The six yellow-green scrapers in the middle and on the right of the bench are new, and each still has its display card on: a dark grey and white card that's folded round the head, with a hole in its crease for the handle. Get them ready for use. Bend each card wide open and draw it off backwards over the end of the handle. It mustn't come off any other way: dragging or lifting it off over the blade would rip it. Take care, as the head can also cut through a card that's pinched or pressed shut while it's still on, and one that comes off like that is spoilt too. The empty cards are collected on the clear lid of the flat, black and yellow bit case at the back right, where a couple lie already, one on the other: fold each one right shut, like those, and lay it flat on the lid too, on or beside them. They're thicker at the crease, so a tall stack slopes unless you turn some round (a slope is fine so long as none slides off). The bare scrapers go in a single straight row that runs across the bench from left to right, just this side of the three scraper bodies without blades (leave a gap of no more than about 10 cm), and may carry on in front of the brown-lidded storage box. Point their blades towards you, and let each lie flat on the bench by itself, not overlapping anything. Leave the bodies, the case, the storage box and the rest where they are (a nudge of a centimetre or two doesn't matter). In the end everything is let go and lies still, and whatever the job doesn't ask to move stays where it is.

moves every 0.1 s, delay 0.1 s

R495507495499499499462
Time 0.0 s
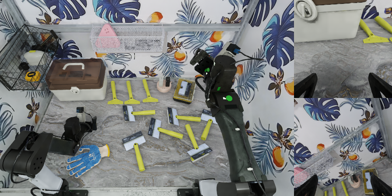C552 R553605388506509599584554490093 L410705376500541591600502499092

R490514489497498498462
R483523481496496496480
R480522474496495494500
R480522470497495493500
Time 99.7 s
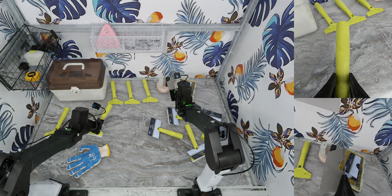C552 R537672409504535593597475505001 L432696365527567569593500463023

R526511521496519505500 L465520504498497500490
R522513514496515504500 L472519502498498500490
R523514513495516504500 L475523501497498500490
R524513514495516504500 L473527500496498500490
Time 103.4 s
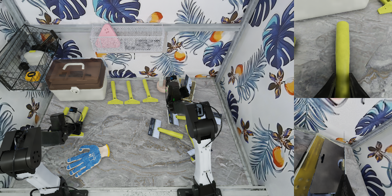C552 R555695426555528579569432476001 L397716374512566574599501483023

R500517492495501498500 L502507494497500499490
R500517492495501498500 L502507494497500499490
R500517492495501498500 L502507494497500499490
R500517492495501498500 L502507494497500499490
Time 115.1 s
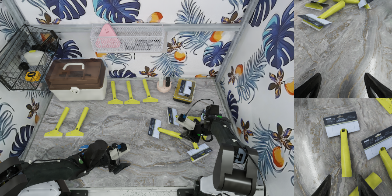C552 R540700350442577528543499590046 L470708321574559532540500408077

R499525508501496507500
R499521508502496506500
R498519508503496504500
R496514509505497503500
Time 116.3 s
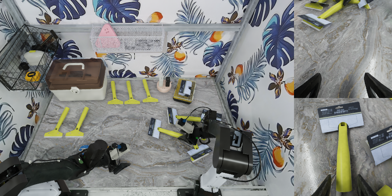C552 R539713353435571526538501592046 L470708321574559532540500408077

R496509502
R496507501
R497505501
R497504501
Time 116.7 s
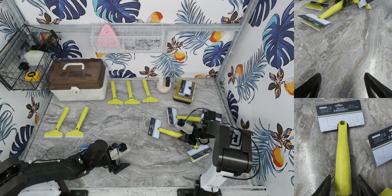C552 R539715354435571527538500592046 L470708321574559532540500408077

R497504500
R497504500
R497504500
R497504500
R497504500
R497504500
R498504500
R499503500
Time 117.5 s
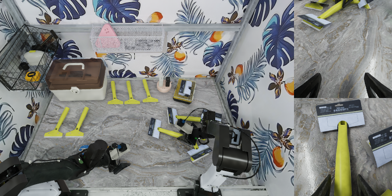C552 R539715354435571526538501593046 L470708321574559532540500408077

hold
hold
hold
R499501499500500500460
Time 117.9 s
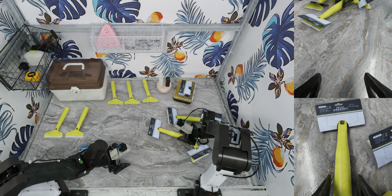C552 R539716354435571526538501593046 L470708321574559532540500408077

R499500500500500500460
R499500500500500500474
R500500500500500500474
R500500500500500500474
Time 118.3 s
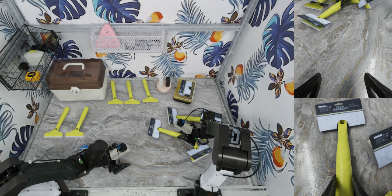C552 R538716354435571526538501593027 L470708321574559532540500408077

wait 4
R500498500
R500496500
R498485501
R497473501
R495455502
R496439505503499499490
R494436500503494498490
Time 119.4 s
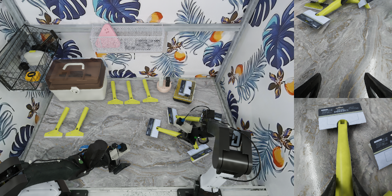C552 R537710353434571525537503593027 L470708321574559532540500408077

R492441490501489498490
R489459477498482497490
R487472469498477496490
R486483466499474495490
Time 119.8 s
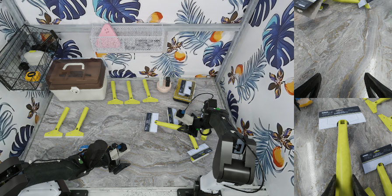C552 R535694353433571520528500596027 L470708321574559532540500408077

R487490466500473495490
R488499468501472494490
R490507469501472494490
R492520474501476494490
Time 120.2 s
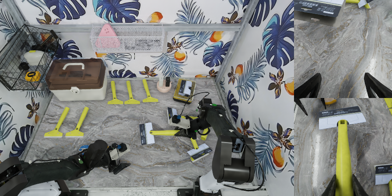C552 R529693343432573500499500600027 L470708321574559532540500408077

R495529479501480495490
R498537485500487496490
R500537492501492497490
R501531499503495497490
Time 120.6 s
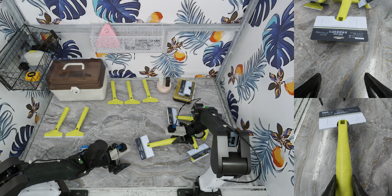C552 R526701338434574488485502599027 L470708321574559532540500408077

R502519502505496497490
R501515503505497497490
R501514502504498497490
R501515500502498498490
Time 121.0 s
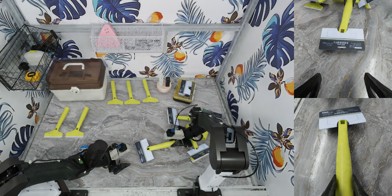C552 R526708338435575489483500599027 L470708321574559532540500408077

R502514499
R502512500
R501509499
R501509499
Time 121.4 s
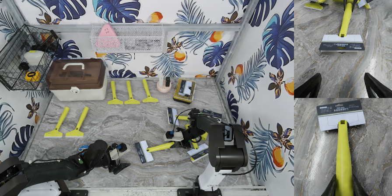C552 R525712338435575489482499598027 L470708321574559532540500408077

R500509498
R501508498
R501507498
R503505499500499497490
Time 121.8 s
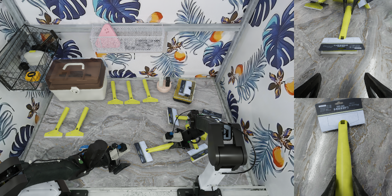C552 R525714338434574489482499598027 L470708321574559532540500408077

R503505499500499496490
R504505499500499496490
R504505499500499496490
R504504499500499496490
R504504499500499496490
R504504499500499496490
R504504499500499496490
R504504499500499496490
R504504499500499496490
R504504499500499496490
R504504500500499497490
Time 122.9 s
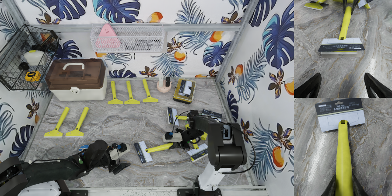C552 R524714337434574489482499598027 L470708321574559532540500408077

R504503500
R504503500
R504503500
R504503500
R504503500
R504502500
R503502500
R503502500
R503502500
R503502500
R503502500
R503502500
R503502500 L506504503
R502502500 L511509505
R501501500 L520515510500499500500
R500501500 L529513515502498498500
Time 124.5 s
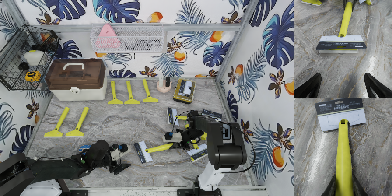C552 R524715337434574488482500598027 L471712321573562530540498408078

L534502520504497495500
L535491523506496494500
L528489519504496496500
L525488517503496497500
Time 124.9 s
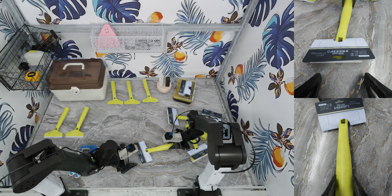C552 R524715337435575488482500598027 L480717324573561530539499408078

L522482515502497497500
L520479513501497498500
L521480513501497499500
L523482513
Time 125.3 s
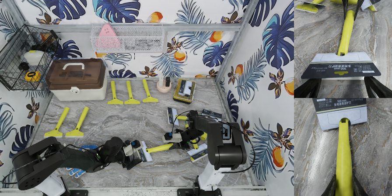C552 R524715337435575488482500598027 L485713328575558532539500408078

L526487514
L527495514499497502500
L526502513499497502500
L524504513499497502500
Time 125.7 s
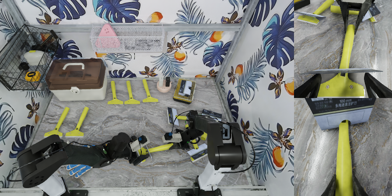C552 R524715337436575488482500598027 L494709331575557532539500408078

L518503510499497503500
L514502509499497503500
L500503503496497509500
L489506498494497515500
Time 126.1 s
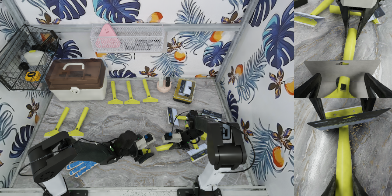C552 R524715337436576488482500598027 L499710334574559532539500408078

L480511494492498521500
R499498501500501502490 L476512492491498524500
R499498501500501503490 L481515494493498522500
R499497501500501504490 L486520496494499520500
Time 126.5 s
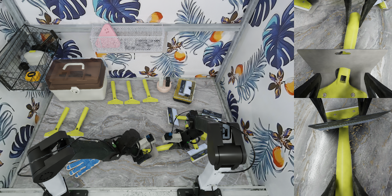C552 R524715337436576488482500598027 L495714332563573526541498409078

R497497501500501504490 L490523497496499516500
R495497500500501504490 L492526498496499514500
R490497500500501504490 L493519499498499510500
R486497499500501504490 L493517499498499508500
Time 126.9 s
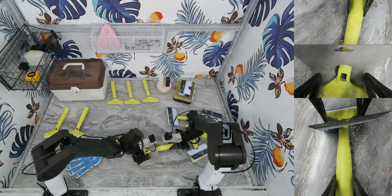C552 R524715337436576488482500598027 L495717332555580524541499409078

R482497498500501504490 L493515498499502504500
R481498497499501504490 L494514497500505501500
R485498497499502504490 L494514497500505501500
R485499497499502504490 L495512494500508499500
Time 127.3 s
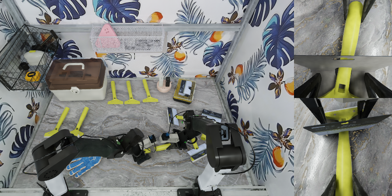C552 R520715337436576488480499598027 L495717332557579524538501407078

R486498497499502504490 L495511493499509498500
R486498497499502504490 L495510493499510497500
R486498498499502504490 L495508492499511496500
R488498498499501505490 L495508492499509498500
